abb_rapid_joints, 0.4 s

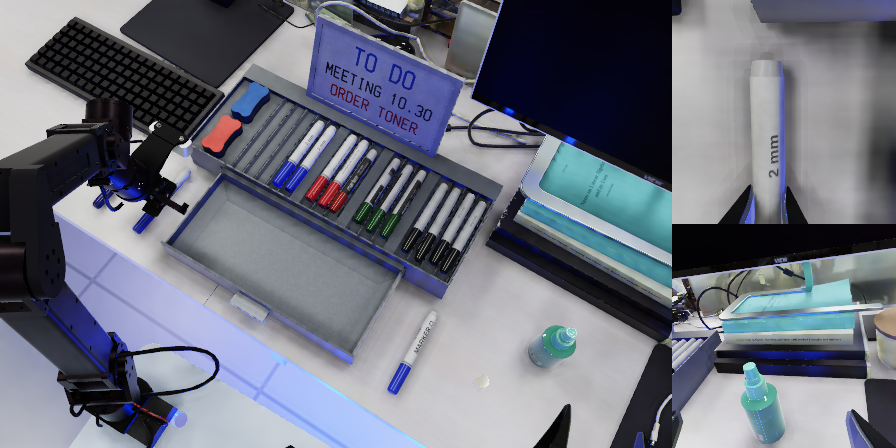R joints 12 1 1 -2 1 10, 241 -256 164, 98 19 -8, 18 -97 -17, 88. L joints 32 93 51 -32 11 34, 287 448 15, 26 -2 -96, -6 -100 0, 14. Camera 25 -26 867, 38 21 -90, 48 -88 0
T_ROB_R: MoveAbsJ [11.8,0.6,1.1,-1.9,1.5,9.8], vmax, fine, tool0;
T_ROB_R: g_MoveTo 87.6;
T_ROB_L: MoveAbsJ [32.1,92.7,51.4,-32.2,10.6,33.9], vmax, fine, tool0;
T_ROB_L: g_MoveTo 14.2;

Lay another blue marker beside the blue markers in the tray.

T_ROB_L: MoveAbsJ [32.1,92.4,52.7,-34.1,10.2,33.4], vmax, fine, tool0;
T_ROB_L: g_MoveTo 2.4;
